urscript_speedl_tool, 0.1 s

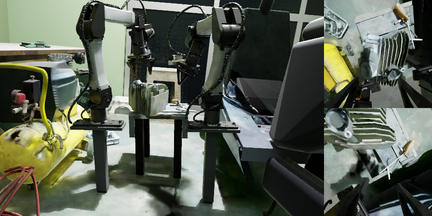R 101 167 1171, -33 92 21, 50 -2 86, 75. L -96 130 1212, 11 98 15, 94 -6 -34, 81. Camera 328, 0 25 97, 100 0 0

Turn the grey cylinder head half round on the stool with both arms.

speedl(in_tool([0.017, 0.112, 0.023, 0.28, -0.11, -0.64]), a=5) # right
rq_move(54) # right
speedl(in_tool([-0.083, 0.003, -0.019, 0.10, 0.09, -0.40]), a=5) # left
rq_move(30) # left
